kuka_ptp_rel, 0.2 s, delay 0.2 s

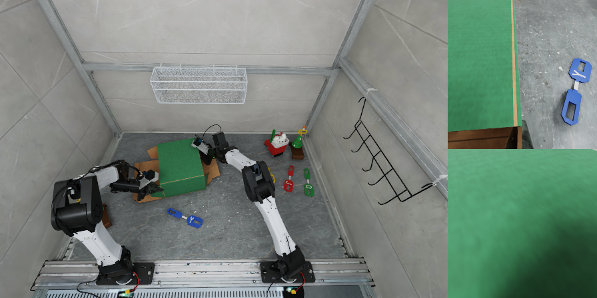R joints 26 152 124 -13 -42 -30, 533 82 41, 21 85 -49, 97 -24 -1, 0. L joints 11 103 59 -50 59 94, 310 219 83, 13 -85 -51, -99 -16 2, 3. Camera -124 -42 876, 65 -2 -76, -1 -100 2

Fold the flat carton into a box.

R: PTP_REL {A1 -0.03, A2 0.05, A3 -0.01, A4 0.04, A5 -0.03, A6 -0.01}
L: GRIP(0.0)
